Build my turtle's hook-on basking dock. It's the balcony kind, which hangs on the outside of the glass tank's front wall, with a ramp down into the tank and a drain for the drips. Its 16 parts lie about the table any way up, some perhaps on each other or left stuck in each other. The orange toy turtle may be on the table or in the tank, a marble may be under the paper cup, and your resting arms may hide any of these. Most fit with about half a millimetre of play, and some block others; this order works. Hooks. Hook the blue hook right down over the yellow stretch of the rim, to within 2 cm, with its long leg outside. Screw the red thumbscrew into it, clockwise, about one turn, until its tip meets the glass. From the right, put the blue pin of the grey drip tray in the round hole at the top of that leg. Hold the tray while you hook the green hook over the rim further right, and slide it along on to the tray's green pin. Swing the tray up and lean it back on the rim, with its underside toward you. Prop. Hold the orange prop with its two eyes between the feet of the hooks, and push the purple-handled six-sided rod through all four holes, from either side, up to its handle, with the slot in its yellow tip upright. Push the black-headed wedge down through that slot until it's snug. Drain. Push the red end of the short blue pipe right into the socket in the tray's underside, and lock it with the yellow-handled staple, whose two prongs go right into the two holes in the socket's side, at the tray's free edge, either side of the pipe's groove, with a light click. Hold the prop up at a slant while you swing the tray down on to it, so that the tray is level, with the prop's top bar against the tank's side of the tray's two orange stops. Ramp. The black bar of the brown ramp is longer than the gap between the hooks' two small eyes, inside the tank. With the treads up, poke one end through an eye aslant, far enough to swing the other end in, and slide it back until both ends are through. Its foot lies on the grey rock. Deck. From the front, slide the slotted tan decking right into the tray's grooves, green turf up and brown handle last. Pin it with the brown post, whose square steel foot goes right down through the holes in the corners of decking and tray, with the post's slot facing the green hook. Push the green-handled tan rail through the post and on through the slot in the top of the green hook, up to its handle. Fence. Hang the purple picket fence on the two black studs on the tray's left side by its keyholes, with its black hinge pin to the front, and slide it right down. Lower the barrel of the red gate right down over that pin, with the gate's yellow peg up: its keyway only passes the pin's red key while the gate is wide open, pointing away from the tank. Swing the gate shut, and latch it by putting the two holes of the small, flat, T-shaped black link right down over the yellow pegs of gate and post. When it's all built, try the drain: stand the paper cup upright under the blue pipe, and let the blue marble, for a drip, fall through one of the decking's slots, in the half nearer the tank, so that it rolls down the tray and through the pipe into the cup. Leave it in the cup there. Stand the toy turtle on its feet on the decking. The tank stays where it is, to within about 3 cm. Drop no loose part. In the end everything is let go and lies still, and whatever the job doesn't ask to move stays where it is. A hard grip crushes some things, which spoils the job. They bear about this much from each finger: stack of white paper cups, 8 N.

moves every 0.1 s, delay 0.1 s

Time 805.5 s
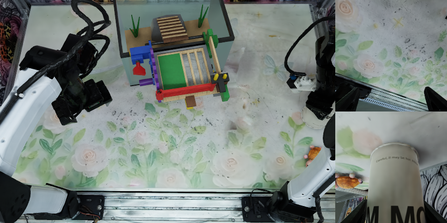C571 R617692313538587467565501576074 L442675306503600496588499548093

R500488501
R500494500
R500495500
R501496501
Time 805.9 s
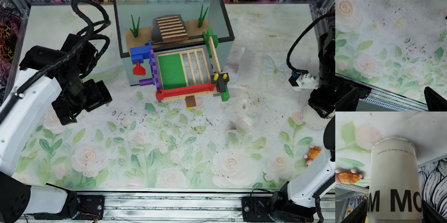C571 R617690313538586467565501576074 L442675306503600496588499548093

R501496502
R501496502
R501497502
hold
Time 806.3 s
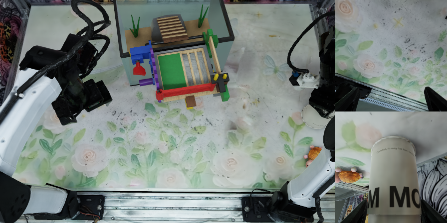C571 R617689314538587467565500576074 L442675306503600496588499548093

hold
hold
hold
R500500500500500500511 L500500500500500500491
R500500500500500500511 L500500500500500500491
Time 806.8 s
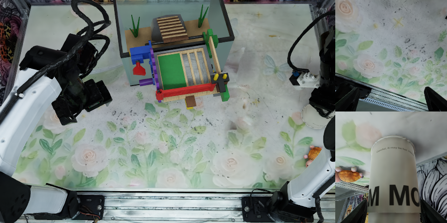C571 R617689314538587467565501576078 L442675306503600496588499548090

R500500500500500500507 L500499500500500500495
hold
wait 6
R500500500500500500491 L500500500500500500490
R500500500500500500491 L500500500501500500490
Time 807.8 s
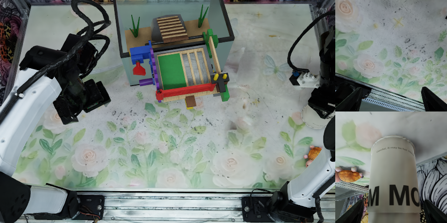C571 R617689314538587467565501576081 L442675306503600496588499548080

R500501500500500500495 L500500500501500500495
hold
hold
hold
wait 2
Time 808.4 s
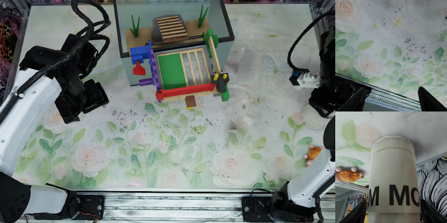C571 R617689314538587467565501576076 L442675306503600496588499548076

hold
hold
hold
hold
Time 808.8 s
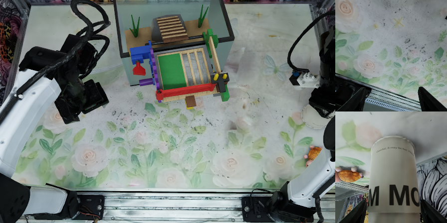C571 R617689314538587467565501576076 L442675306503600497588499548076

hold
R500500500500500500494 L500500500500500500494
R500500500500500500494 L500500500499500500494
hold
hold
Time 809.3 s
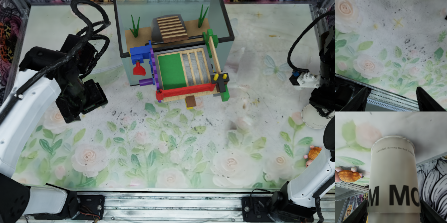C571 R617689314538587467565501576071 L442675306503600497588499548070

hold
hold
hold
hold
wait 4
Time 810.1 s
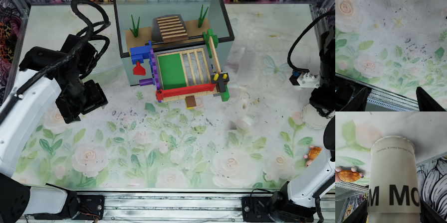C571 R617689314538587467565501576071 L442675306502600496588500548070

hold
hold
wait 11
L500500500500500499495
L500500500500500500495
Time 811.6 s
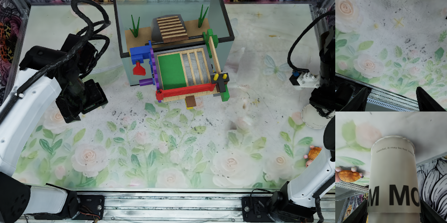C571 R617689314538587467565501576071 L442675306502600496588500548068

L501500500501500500495
L501500500500500500495
hold
hold
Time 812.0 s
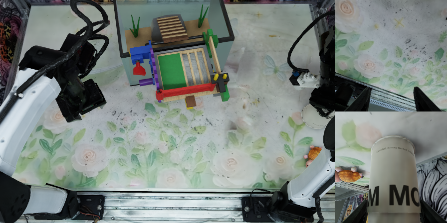C571 R617689314538587467565501576071 L442675306502600496588500548062

hold
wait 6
L500500500500500500495
L500500500500500500495
L500500500500500500495
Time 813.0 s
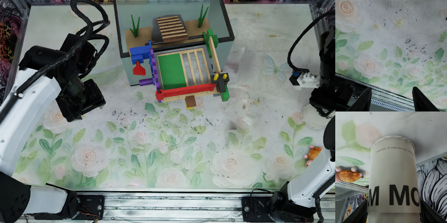C571 R617689314538587467565501576071 L442675306502600496588500548057

hold
hold
hold
hold
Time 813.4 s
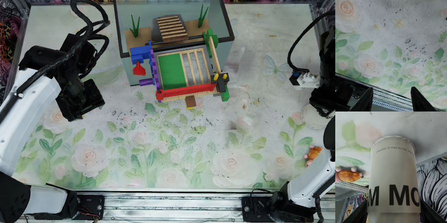C571 R617689314538587467565501576071 L442675306502600496588500548055

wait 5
R500500500500500500512 L500500500500500500539
R500500500500500500512 L500500500501500500539
R500500500500500500507 L500500500500500500521
hold
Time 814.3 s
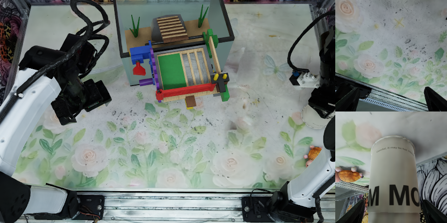C571 R617689314538587467565501576082 L442675306502600496588500548093

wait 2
R500504501
R500509501
R500512501
R500514500
R500513500
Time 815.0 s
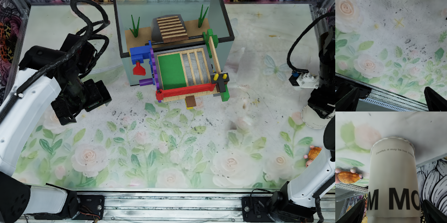C571 R617691313538587467565500576082 L442675306502600496588500548093

R500514501
R500514501
R500514501
R500512501
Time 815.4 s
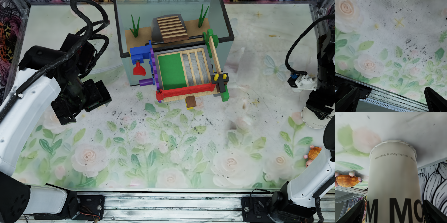C571 R617693313538587468565500576082 L442675306502600496588500548093

R500510501
R500509500
R500509500
R500508499
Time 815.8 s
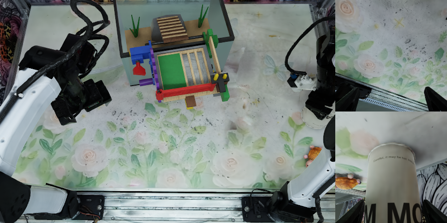C571 R617694314538587468565499576082 L442675306502600496588500548093

R500506499
R500503499
hold
hold
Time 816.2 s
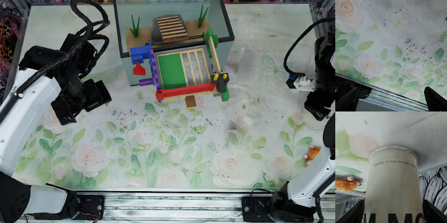C571 R617695314538587467565500576082 L442675306502600496588500548093

hold
R500500500500500500490
R500500500500500500490
R500500500500500500494
hold
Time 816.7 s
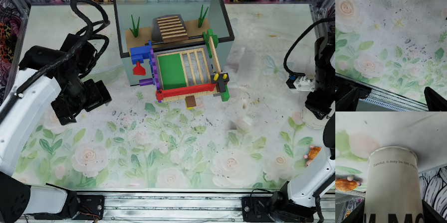C571 R617696314538587467565500576073 L442675306502600496588500548093

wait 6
R500500500500500500506
R500500500500500500506
hold
hold
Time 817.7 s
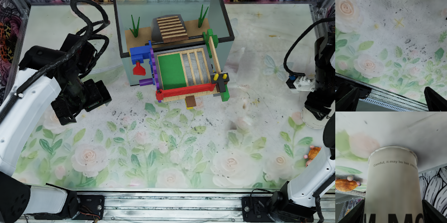C571 R617696314538587467565500576078 L442675306502600496588500548093

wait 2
R500500500500500500492
R500500500500500500491
R500500500500500500495
hold
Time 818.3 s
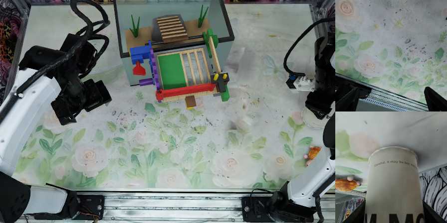C571 R617696314538587467565500576071 L442675306502600496588500548093

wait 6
R500500500500500500506
R500500500500500500506
hold
hold
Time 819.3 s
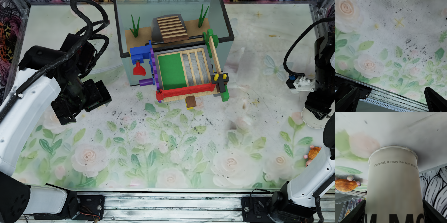C571 R617696314538587467565500576076 L442675306502600496588500548093

hold
hold
R500500500500500500493
R500500500500500500493
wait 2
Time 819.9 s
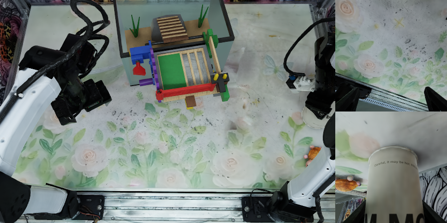C571 R617696314538587467565500576070 L442675306502600496588500548093

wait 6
R500495500
R500490500
R500490500
R500490500
R500492500
R500493500
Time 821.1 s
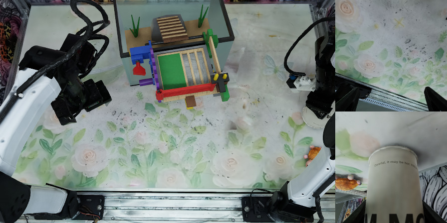C571 R617695314538586467565501576070 L442675306502600496588500548093

R500494500
R500495500
R500496500
R500497500
